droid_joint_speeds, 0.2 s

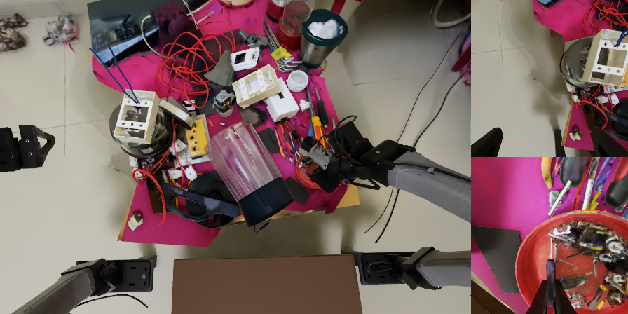R joints 32 98 58 -39 -12 -7, 254 -181 30, 3 29 -96, 65 -73 -20, 7. L joints 13 76 99 -83 6 11, 276 443 314, 50 3 -87, 2 -100 -2, 92. Camera 113 63 730, 29 -2 -96, -3 -100 1

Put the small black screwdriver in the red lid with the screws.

[-0.01, 0.00, 0.00, 0.01, 0.00, -0.01, 0.96, 0.00, 0.00, 0.00, 0.00, 0.00, 0.00, 0.00]
